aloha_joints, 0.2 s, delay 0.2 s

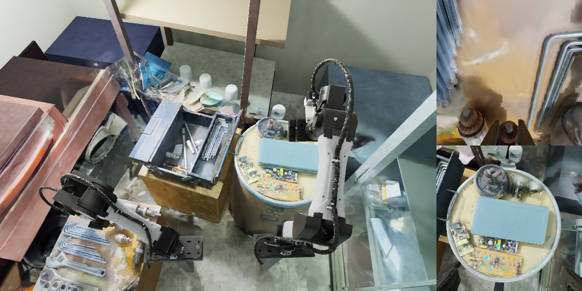R joints -14 77 99 -83 -5 -11, 280 -252 455, 50 -3 -87, -3 -100 1, 93. L joints 66 129 68 -39 1 -10, 129 488 44, -6 -16 -98, 97 -24 -2, 19. Camera -184 31 1135, 53 0 -85, -3 -100 -1
[1.159, 2.248, 1.188, -0.686, 0.012, -0.175, 0.20, -0.239, 1.349, 1.731, -1.441, -0.092, -0.188, 1.00]

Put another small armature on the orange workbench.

[1.160, 2.296, 1.179, -0.638, 0.025, -0.164, 0.07, -0.239, 1.349, 1.731, -1.441, -0.092, -0.188, 1.00]
